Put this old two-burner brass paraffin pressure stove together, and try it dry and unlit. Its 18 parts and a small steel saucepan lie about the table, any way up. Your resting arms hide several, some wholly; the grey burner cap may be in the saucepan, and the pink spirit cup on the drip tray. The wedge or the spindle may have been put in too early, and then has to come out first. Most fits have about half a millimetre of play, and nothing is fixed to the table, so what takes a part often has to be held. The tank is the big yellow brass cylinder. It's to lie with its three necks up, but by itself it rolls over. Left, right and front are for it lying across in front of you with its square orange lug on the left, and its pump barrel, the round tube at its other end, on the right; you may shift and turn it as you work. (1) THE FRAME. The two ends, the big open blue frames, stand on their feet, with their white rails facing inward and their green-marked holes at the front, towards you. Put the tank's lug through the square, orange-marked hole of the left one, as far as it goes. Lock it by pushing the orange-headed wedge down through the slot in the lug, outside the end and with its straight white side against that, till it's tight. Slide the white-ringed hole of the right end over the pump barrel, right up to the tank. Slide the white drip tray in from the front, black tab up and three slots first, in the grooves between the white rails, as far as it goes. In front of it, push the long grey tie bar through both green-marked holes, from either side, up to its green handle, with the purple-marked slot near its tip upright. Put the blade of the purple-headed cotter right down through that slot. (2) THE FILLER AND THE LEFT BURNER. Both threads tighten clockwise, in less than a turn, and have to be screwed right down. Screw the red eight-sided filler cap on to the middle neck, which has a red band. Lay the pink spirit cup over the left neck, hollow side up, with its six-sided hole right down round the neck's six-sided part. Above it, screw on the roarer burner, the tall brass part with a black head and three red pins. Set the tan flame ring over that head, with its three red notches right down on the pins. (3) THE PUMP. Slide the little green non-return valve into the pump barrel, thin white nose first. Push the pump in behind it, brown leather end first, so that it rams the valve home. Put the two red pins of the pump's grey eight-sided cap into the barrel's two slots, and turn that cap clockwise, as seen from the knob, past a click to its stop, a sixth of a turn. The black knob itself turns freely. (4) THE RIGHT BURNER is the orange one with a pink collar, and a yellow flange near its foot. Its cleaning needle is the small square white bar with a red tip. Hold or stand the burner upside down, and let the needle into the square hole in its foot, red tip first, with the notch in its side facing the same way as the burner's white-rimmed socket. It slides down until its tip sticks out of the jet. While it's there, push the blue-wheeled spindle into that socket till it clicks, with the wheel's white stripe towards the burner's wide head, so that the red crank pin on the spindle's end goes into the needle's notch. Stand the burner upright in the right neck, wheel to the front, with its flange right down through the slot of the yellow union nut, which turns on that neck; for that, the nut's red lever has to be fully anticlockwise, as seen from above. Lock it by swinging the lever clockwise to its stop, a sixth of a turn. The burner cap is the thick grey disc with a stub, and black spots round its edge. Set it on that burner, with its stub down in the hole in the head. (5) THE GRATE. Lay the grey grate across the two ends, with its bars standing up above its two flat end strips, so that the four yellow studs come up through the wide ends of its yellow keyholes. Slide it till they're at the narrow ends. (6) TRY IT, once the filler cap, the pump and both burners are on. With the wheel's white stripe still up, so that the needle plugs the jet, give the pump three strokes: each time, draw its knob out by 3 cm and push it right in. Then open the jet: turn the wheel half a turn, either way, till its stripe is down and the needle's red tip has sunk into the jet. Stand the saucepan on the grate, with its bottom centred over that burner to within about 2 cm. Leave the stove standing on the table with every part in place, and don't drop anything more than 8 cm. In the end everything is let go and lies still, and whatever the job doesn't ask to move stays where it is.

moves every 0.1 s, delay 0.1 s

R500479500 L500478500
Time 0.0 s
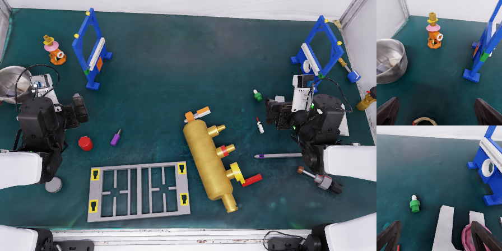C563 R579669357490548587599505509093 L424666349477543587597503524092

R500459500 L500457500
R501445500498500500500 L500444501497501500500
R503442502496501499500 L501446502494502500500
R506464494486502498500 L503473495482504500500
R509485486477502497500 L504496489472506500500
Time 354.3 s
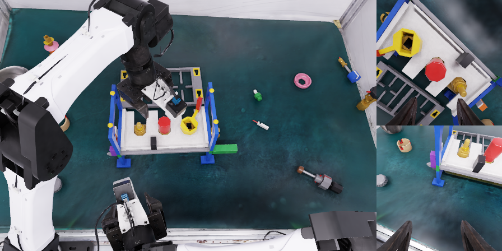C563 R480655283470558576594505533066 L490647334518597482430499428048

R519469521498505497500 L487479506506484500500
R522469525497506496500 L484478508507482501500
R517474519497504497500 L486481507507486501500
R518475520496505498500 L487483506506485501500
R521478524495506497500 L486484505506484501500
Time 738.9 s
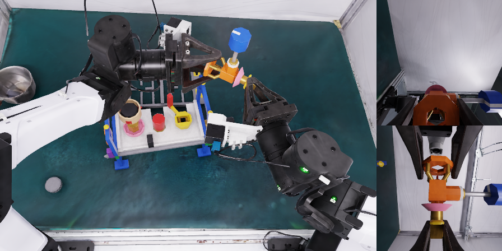C563 R537607328472498596500400499022 L523609337600497504497400503046

R500504499 L499498500
R500504499 L499498500
R500504500 L499498500
R503504490
R505504482
R507504478 L499498500
R506505483 L499499501
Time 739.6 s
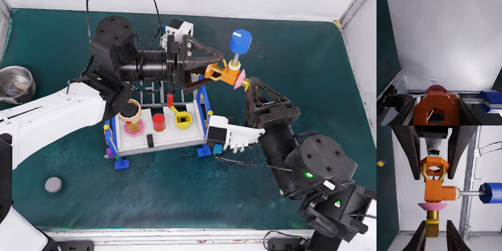C563 R538607325472498596501400498027 L524609336600497502497400503046

R505506487 L497500504
R505507489 L497501505
R506507488 L497501505
R506508489 L498501504
R504515491497502496500 L500499500
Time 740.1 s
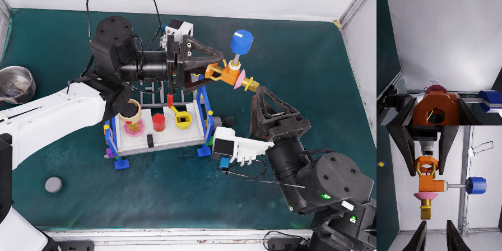C563 R540603319471495596505400496027 L524610337600497504497400503046

R502520492496502494500 L501497497
R502523492495501492500 L501497496
R502524495495501492500 L501497496
R502523497495501492500 L501497496
R499523499496501492500 L501497496
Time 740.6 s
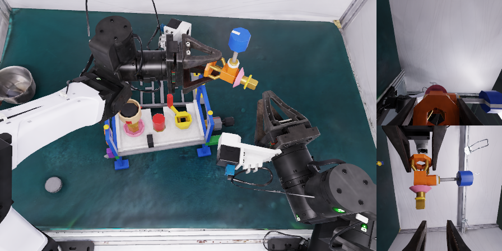C563 R541602316472493596507400495027 L524610337600497505497400504046

R498523500496501493500 L501497497
R497522500496500493500 L501497498
R497522501496500493500 L501497498
R497518500497500494500 L500497498
R498512500498500496500 L500497499
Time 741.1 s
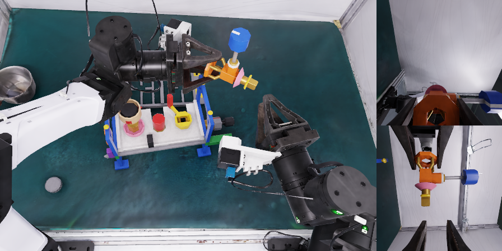C563 R542605316472496596504400497027 L524610337600497505497400504046

R499506500 L500498499
L500498499
L500498500
hold
hold
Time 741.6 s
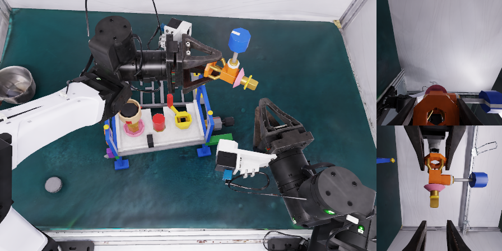C563 R541607316472498596501400498027 L524610337600497504497400503046

hold
R515502505493503503500 L500489500507497503490
R529504509487505507500 L499479500513494507490
R528502508488504507500 L498479501513494507490
R527501503486503510500 L497476501516493509490
R524507500483502511500 L497484501517492513490
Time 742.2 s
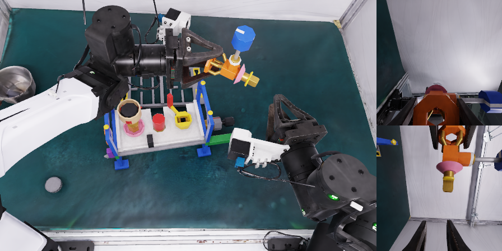C563 R550609319480506598506400507027 L523604336600500507501400492046

R526512501480504512500 L497494501518492517490
R529514499479506513500 L495498500519492519490
R524515496479506514500 L493503498520494521490
R522515494479507515500 L491507497519495522490
R520514493480508516500 L490510495519498523490
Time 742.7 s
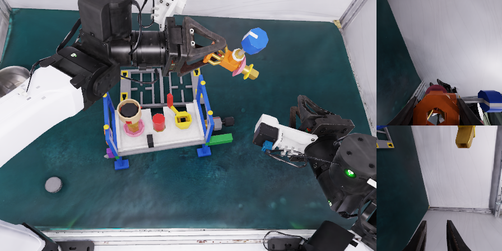C563 R562613320489525596522406527027 L522598336598514516519407468046

R518514493480509516500 L489513493519499524490
R516514494480510517500 L488514492519502524490
R515513494481510517500 L486514490519503524490
R513511494482511517500 L485515489519505524490
R511510493483512517500 L485516488518507524490
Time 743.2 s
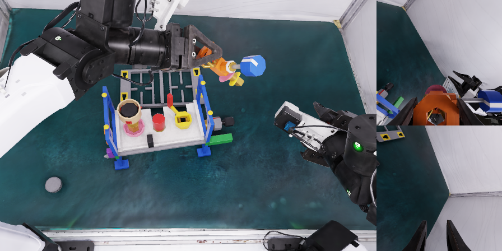C563 R571619320497546589543420542027 L519601335591534522540425447046

R509508494484512518500 L484517487517509524490
R510507495484513518500 L484517487516510524490
R510506495485514518500 L484520487515511525490
R508504496486514518500 L485524487514513525490
R506504497486514518500 L485529488512514525490
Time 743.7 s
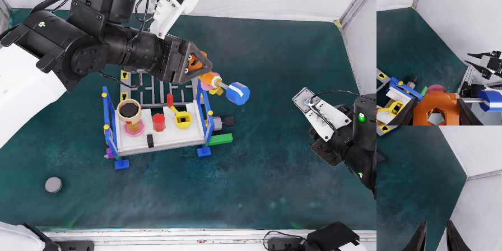C563 R577623319504563578565440546027 L514602332583552523550452428046

R506504498486515518500 L486533490511515526490
R506503499487516518500 L486537492509516526490
R505503499488516517500 L487537492509517526490
R505502500488516517500 L487538493508518525490
R505501501489517517500 L487538494507519524490
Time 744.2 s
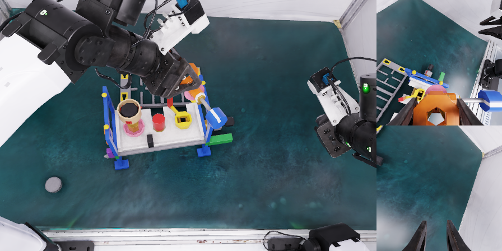C563 R581626320507576564584461537027 L510609330570568521546479414046

R506501503489517517500 L490543498506521524490
R505502504489517517500 L492548501505521523490
R504501502491515515500 L497550504503518519490
R501498501494512513500 L500546504501513515490
R500498500495508510500 L501540504499510511490
